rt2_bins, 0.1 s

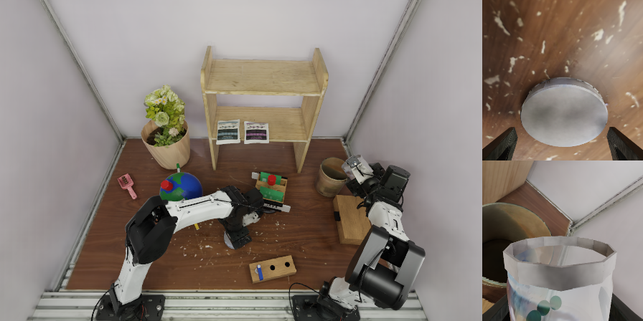R 402 -477 176, 88 -6 -47, 26 -76 60, 78. L 227 -13 31, -2 4 -100, -86 -51 -1, 93. Camera -125 -42 883, 64 0 -77, 0 -100 0

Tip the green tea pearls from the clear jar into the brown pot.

0 128 128 128 128 128 128 82 128 128 129 127 127 127 0
